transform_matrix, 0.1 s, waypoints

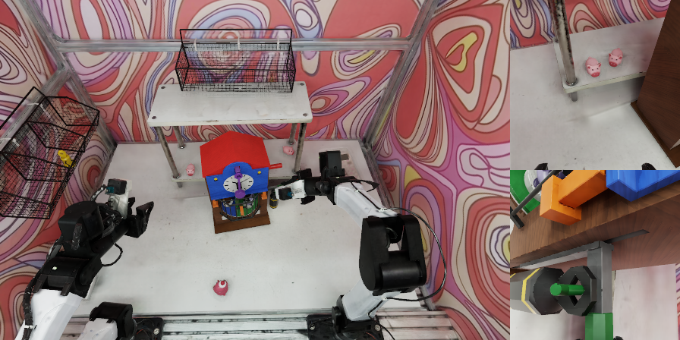R 390 -162 152, 42 70 -58, 71 14 69, 14. L 264 248 256, 88 -24 -42, -26 -97 0, 50. Camera -123 -58 873, 63 -1 -78, -2 -100 -1
right matrix: -0.564 0.712 0.419 0.390 0.699 0.140 0.702 -0.162 0.441 0.688 -0.576 0.152; gripper: 0.014
left matrix: 0.403 -0.258 0.878 0.264 -0.104 -0.966 -0.236 0.248 0.909 0.004 -0.416 0.256; gripper: 0.050

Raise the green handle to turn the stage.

right matrix: -0.576 0.689 0.440 0.389 0.697 0.134 0.704 -0.161 0.426 0.712 -0.557 0.174; gripper: 0.000
left matrix: 0.399 -0.261 0.879 0.264 -0.111 -0.965 -0.236 0.248 0.910 -0.003 -0.414 0.256
